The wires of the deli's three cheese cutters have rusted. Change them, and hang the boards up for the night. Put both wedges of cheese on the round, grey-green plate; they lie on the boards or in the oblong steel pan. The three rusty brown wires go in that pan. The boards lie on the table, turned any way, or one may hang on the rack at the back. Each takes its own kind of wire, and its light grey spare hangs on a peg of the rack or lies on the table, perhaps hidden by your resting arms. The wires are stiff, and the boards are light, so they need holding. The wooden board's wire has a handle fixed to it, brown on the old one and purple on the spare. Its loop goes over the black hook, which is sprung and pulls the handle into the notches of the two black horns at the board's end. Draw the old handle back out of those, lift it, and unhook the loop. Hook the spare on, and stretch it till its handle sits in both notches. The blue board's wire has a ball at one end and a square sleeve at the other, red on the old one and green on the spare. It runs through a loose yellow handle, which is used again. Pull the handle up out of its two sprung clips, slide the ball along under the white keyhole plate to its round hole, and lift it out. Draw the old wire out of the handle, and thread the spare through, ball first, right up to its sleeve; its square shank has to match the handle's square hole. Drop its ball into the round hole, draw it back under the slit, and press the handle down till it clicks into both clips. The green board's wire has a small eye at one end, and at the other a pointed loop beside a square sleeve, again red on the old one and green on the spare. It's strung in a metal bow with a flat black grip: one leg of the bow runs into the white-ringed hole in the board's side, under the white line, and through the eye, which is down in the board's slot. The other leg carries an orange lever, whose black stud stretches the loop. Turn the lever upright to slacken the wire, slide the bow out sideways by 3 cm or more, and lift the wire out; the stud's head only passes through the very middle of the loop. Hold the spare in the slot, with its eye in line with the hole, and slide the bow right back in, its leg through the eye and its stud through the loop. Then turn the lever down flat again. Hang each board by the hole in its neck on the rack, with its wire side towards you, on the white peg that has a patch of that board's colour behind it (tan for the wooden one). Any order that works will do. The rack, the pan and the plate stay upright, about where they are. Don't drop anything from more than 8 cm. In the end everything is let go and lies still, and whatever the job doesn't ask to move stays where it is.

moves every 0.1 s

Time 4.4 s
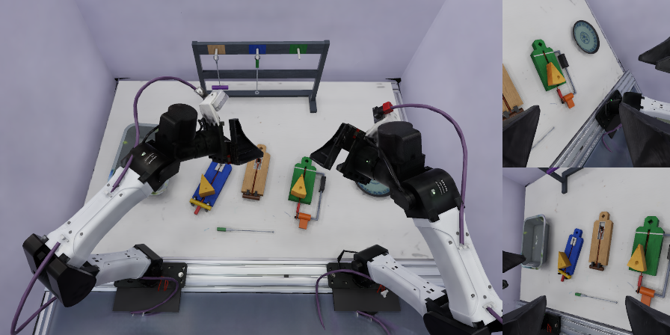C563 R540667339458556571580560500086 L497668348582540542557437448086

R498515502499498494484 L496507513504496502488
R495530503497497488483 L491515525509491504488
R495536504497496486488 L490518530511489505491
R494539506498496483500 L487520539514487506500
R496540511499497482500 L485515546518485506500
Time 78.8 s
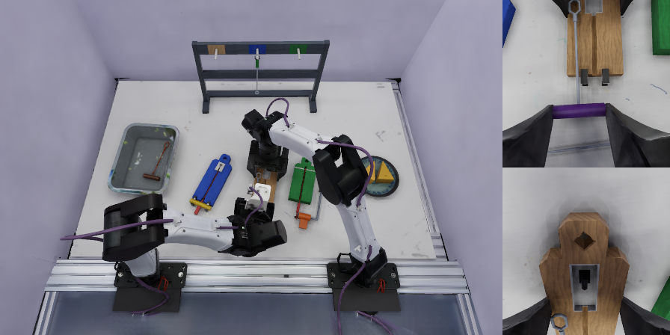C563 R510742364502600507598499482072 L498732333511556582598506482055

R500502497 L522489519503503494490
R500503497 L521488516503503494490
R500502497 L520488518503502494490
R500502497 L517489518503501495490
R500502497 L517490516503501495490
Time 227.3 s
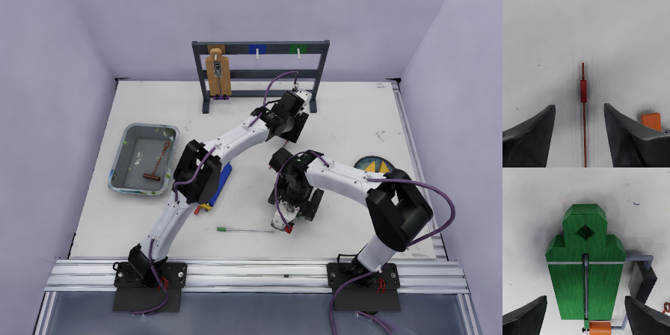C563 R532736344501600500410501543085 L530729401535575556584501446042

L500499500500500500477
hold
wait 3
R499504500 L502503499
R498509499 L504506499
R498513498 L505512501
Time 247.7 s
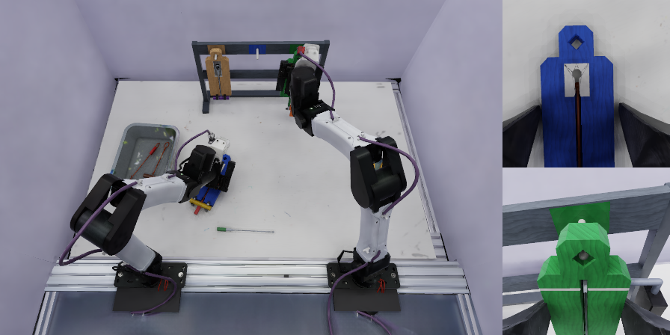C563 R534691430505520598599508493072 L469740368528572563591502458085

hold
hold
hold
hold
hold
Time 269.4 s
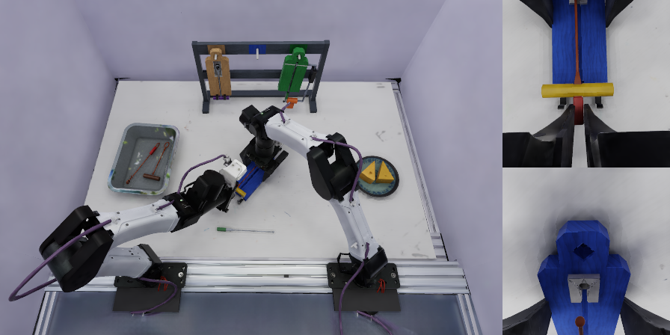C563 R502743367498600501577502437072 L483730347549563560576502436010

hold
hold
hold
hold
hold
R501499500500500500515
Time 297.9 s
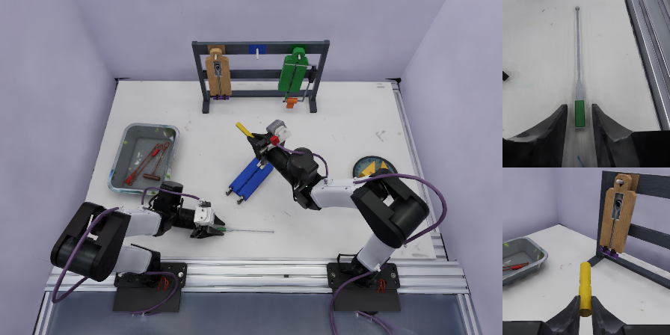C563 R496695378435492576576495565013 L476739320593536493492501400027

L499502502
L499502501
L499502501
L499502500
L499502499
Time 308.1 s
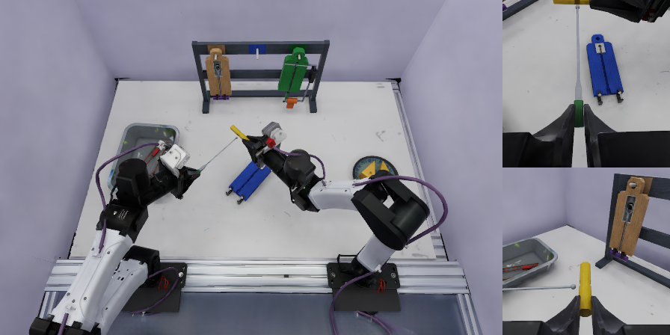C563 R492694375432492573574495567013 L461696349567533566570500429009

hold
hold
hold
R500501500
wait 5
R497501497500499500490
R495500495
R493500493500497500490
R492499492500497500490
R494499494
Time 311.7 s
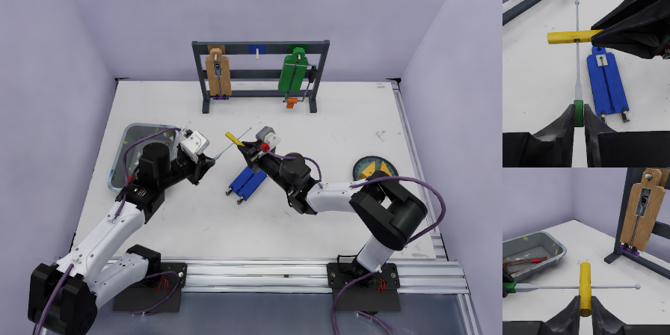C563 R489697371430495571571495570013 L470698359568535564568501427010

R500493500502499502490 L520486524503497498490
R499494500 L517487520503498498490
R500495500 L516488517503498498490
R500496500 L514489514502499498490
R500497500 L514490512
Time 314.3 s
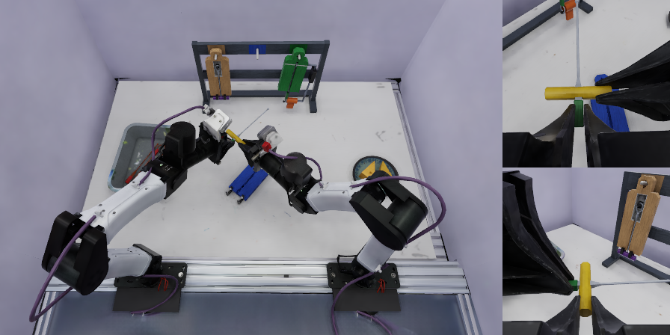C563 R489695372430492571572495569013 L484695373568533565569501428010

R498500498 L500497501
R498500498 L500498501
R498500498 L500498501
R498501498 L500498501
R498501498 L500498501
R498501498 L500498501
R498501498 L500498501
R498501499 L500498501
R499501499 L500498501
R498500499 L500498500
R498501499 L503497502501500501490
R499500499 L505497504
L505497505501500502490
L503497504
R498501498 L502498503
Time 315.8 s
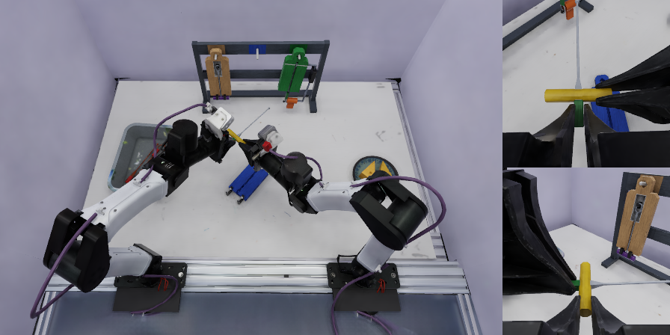C563 R489695372431492572572495569013 L485695373567535565569501428010

R498501498 L501498502
R498501498 L502497502
R498500498 L502497502
R498500498 L501497502
R498500498 L501497502
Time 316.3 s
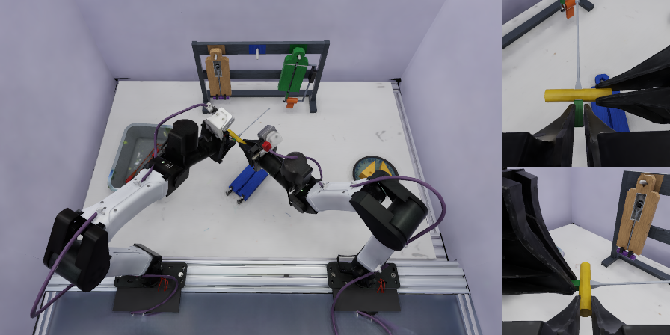C563 R490695372431493572572495569013 L485695373567535565569501428010

R498499498 L501496502
R498499498 L501496502
R498499498 L501496502
R498499498 L501496502
R498499498 L501496502
R498499498 L501496502
R498499498500499501540 L501496502
R498499498500499501540 L501496502
R499499499500500500540 L501496502
R508500509500505500536 L501497499
R509500510500506500532 L501497499
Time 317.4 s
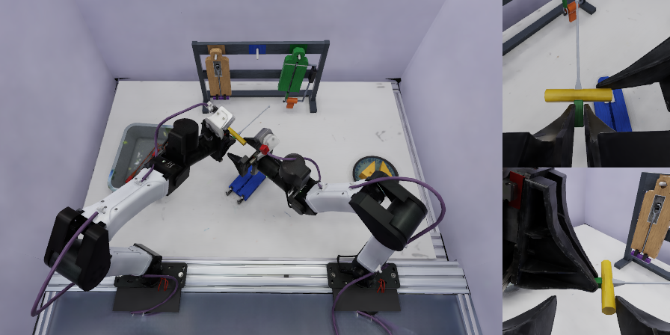C563 R485695368425492566566496575074 L485694375567533567570504429010

R510500512500507500521 L501499498
R512501514500509500500 L501504496
R512501513500508499500 L500506495497502500490
R510501512500507499500 L500506495497502500490
R509501510500506499500 L500506495497502500490
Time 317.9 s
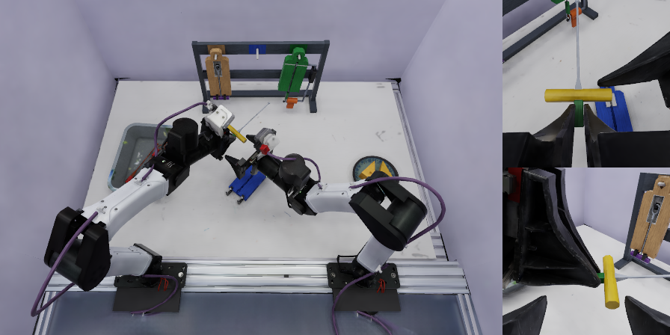C563 R486695369426492567568496574085 L486693375567532567570504429010

R518503498500505499500 L501506495497502500490
R526505484500503499500 L500506495497501500490
R529507476 L500506496
R526514479495503498500 L492519494
R519518488490505497500 L486531493498499501490
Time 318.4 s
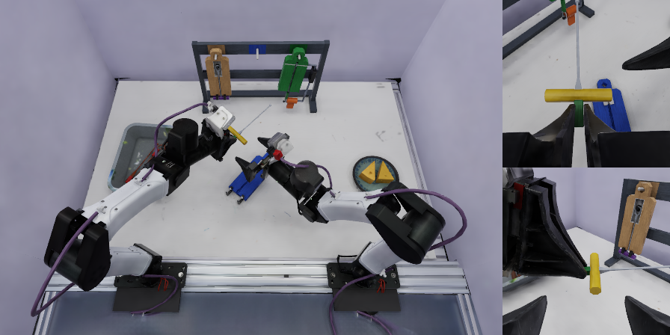C563 R494691365430489571572497570085 L486696374568534565569503427010

R514524493487506496500 L483537492498498501490
R511532496482507495500 L479535495500497501490
R509538498478508494500 L479527499503496499490
R506540499478507494500 L481521501505497498490
R504536499478508495500 L480524500505497499490
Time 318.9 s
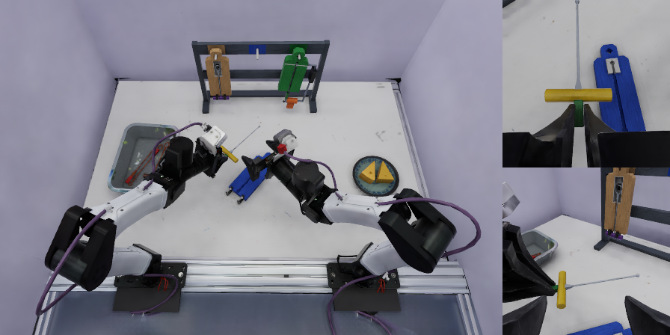C563 R499696366439501579579506561085 L478713369565540565571500430010

R502528501478508496500 L480526500505497499490
R501523500480508497500 L482526501505498499490
R502523501479508497500 L481531500504498500490
R503526500478509497500 L482532501504498500490
R503527499479508496500 L484527501505498500490
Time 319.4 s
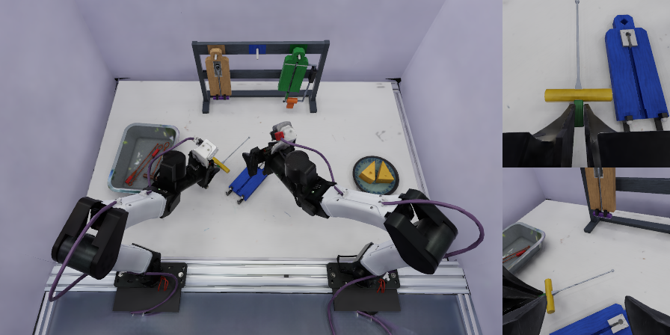C563 R501699369448517584585518549085 L471727367562542566573499432010

R504529499477509496500 L489529503506499500490
R505532500475510496500 L493529505507499499490
R506535501472512495500 L496524506508500499490
R508539502471513495500 L497516506508500499490
R510545502469513493500 L498499509509500498490
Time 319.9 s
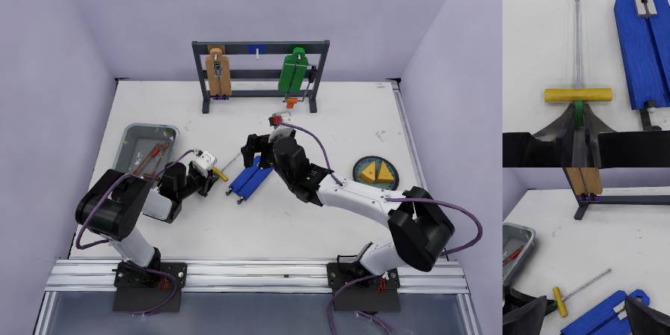C563 R501701371458534584590530533085 L469739367562541567573499432010

R513548501468514493500 L497498505506499500490
R515547501467515493500 L496499503504499500490
R514545499468515493500 L495499501503499501490
R515544498468515493500 L495500501
R515544496467514493500 L495501500
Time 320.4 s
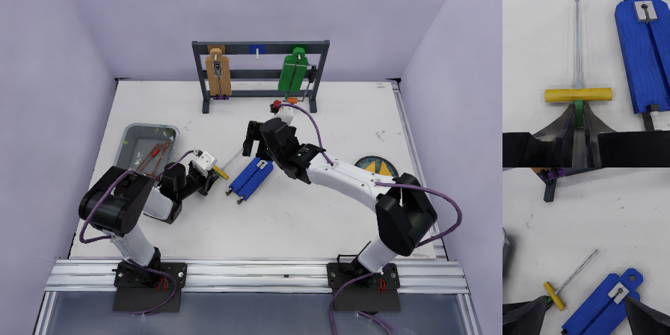C563 R503708376472558576593535507085 L469738368563539568573501432010

R516544495467514494500 L496501501
R515543493467514494500 L497500501
R514542490466513495500 L498500501
R512541489466513495500 L498501501
R513540487465513495500
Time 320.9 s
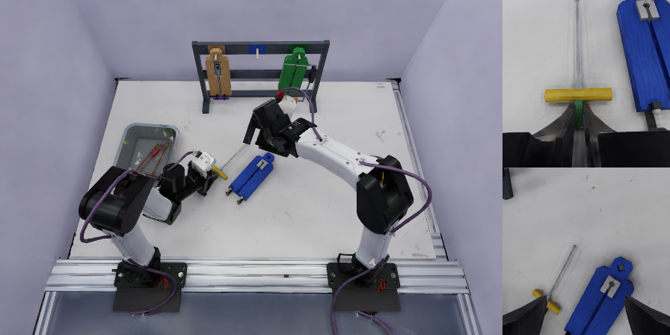C563 R506714380484578561592533481085 L468738368562538568573502432010

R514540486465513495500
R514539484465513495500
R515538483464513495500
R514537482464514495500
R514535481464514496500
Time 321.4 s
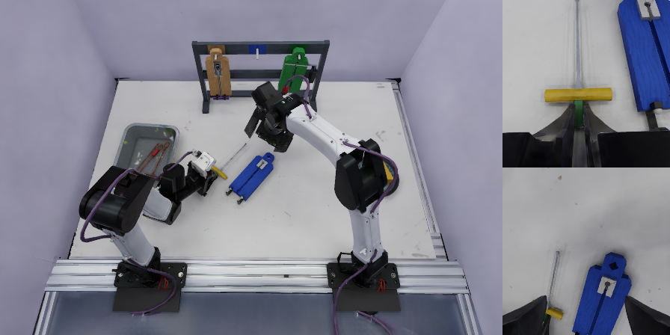C563 R508720384492592539587526457085 L468738368562538569573502432010

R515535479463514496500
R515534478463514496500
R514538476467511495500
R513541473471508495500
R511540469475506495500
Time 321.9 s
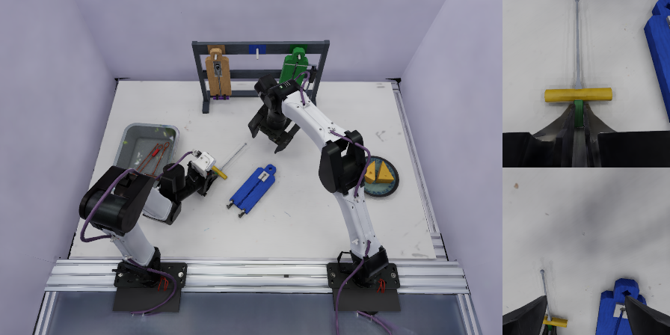C563 R510727387495598518579515441085 L468738368562538569574503432010

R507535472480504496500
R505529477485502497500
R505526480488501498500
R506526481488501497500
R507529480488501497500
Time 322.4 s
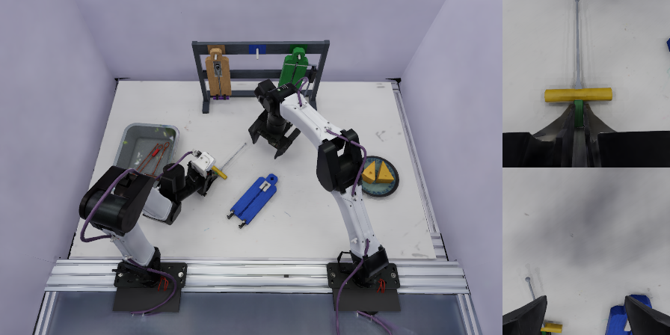C563 R510733384496599511578510439085 L468738368562538569574503432010

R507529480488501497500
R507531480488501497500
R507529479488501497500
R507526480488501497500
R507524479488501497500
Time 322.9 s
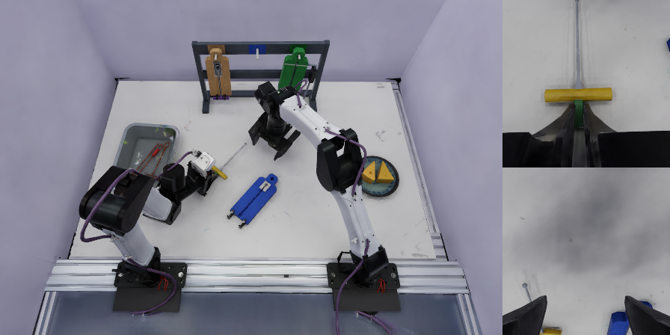C563 R510735384496599511578510438085 L468739368562538569574503432010

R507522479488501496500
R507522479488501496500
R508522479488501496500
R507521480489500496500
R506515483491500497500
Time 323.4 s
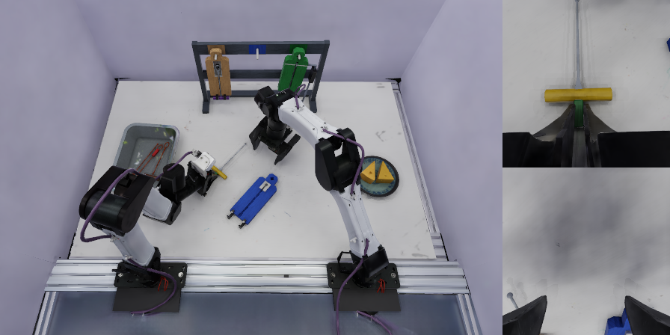C563 R511740381497600504578505438085 L468739368562538569574503432010

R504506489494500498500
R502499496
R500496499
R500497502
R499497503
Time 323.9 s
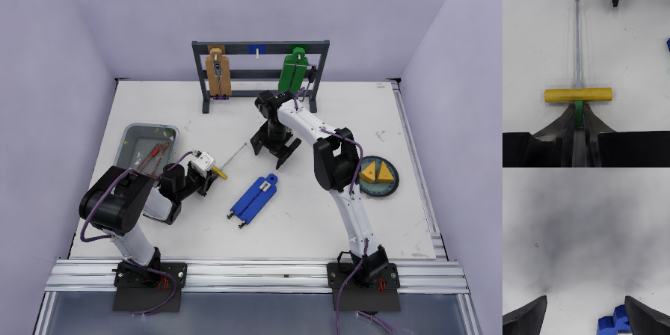C563 R512741378499600499578500437085 L468739368562538569574503432010

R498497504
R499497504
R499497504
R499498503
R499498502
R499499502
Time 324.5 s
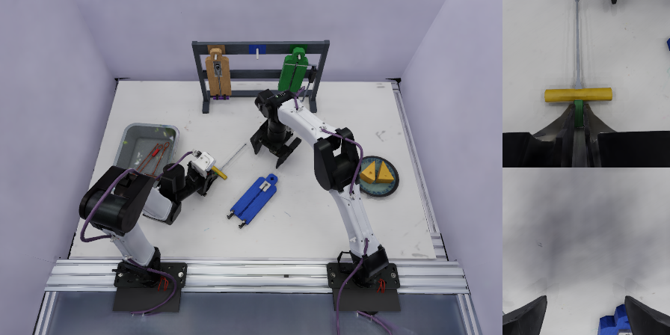C563 R512741379498600500578501437085 L468739368562538569574502432010

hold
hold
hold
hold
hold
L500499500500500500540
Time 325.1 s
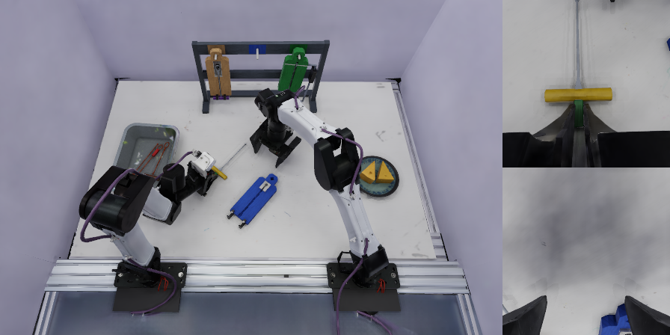C563 R512740379498600501578502437085 L468739368562538569574502432011

L500499500500500499540
L500499500500500499540
L500500500500500500539
L500500500500500500535
L500500500500500500523
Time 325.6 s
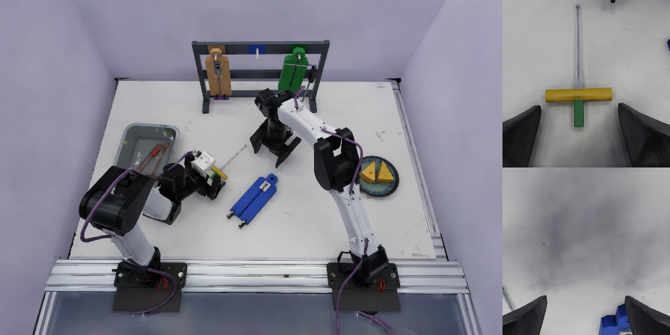C563 R512741379498600501578502437085 L468739368562538569574503432084

hold
hold
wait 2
R509501488 L503501503498500501500
R518501475500501500500 L506501507495500503500
R519500473 L506502507495499504500
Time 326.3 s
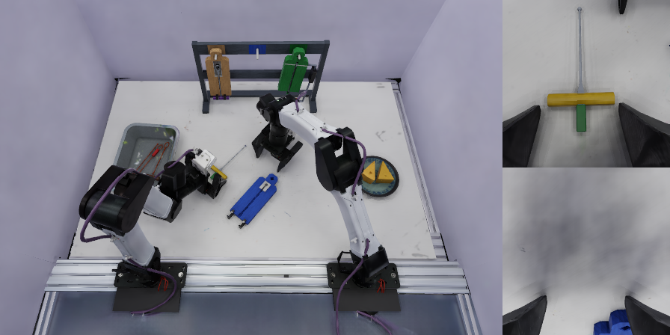C563 R513743377499600499577500437085 L468738369562539569574502432084

R517491472 L507503506493499505500
R509492477504500501500 L507505502492500506500
R507492478505500502500 L508504502492500505500
R504492483504500501500 L506502500495500504500
R497492488504500502500 L503502496496500503500
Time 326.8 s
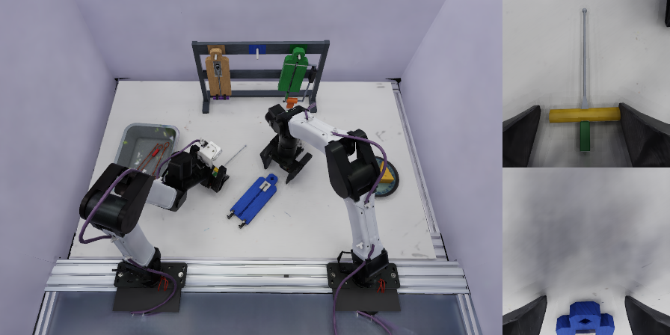C563 R519743365499600497577499436085 L471739374559546566575501433085

R491491491504500502500 L502502494497500502500
R488491489504500501500 L502501494
R488491487503500501500 L502501495
R489491488503500501500 L502501494
R492491489503500501500 L502501495
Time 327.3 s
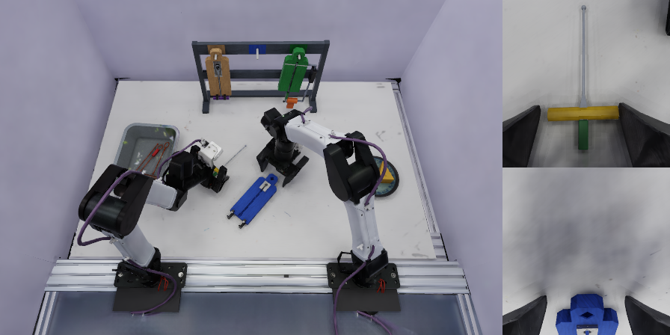C563 R516743363499600498577500436085 L471739373558548566575501434085

R493491489503500501500 L501501496
R492491489503500501500 L501501498
R493491491503500501500
R495491493503500501500
R497491495503500501500
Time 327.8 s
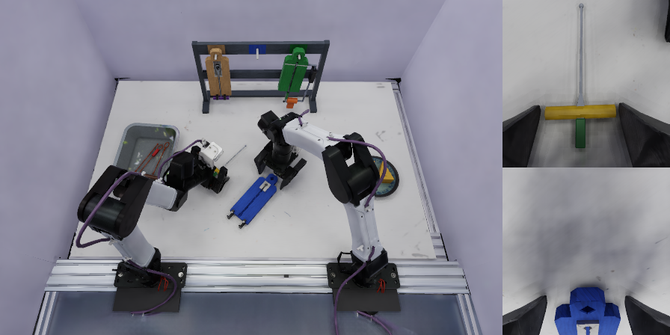C563 R514743361499600498577500436085 L471739372558549566575501433085

R498491496
R499491496
R499491496
R498491497
R498493500
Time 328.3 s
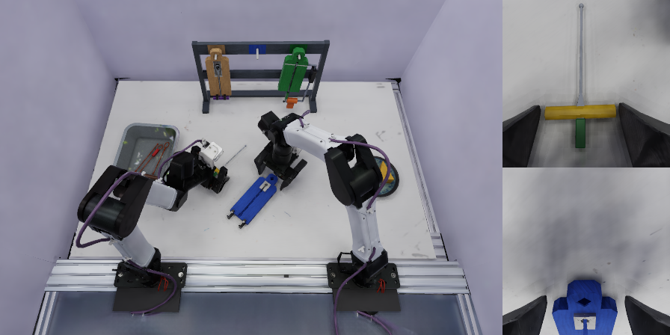C563 R514741360498600500577502436085 L471739372558549566575501433085

R499497501
hold
R501502500
R501502500
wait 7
L500501500500500500460
